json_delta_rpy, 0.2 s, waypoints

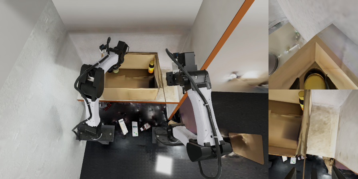R 246 -187 642, 54 9 -84, 17 -99 0, 47. L 459 201 483, 43 55 -72, 77 -64 -2, 33. Camera -154 -14 1269, 46 3 -89, 4 -100 -1

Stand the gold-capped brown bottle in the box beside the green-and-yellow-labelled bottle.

{"right": {"position": {"x": 0.1, "y": 0.0, "z": -0.1}, "rotation": {"roll": 0.0, "pitch": 0.1, "yaw": 0.0}}, "left": {"position": {"x": -8.8, "y": -14.0, "z": 32.9}, "rotation": {"roll": -0.8, "pitch": -1.3, "yaw": 0.1}, "grip": 0.35}}
